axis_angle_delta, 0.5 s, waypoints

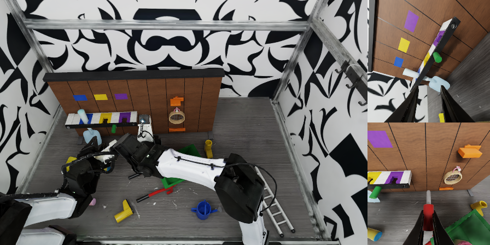R 352 56 193, 88 1 -48, 2 -100 1, 16. L 344 248 163, 99 6 -10, -6 -49 -87, 44. Camera -127 -58 870, 63 -2 -78, 0 -100 2

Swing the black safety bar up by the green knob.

right position: -1.3 -6.5 4.0; rotation: 0.09 0.87 0.49 2.2; gripper: 0.2
left position: -1.0 -3.5 -0.9; rotation: 0.96 -0.29 -0.02 13.0; gripper: 4.4
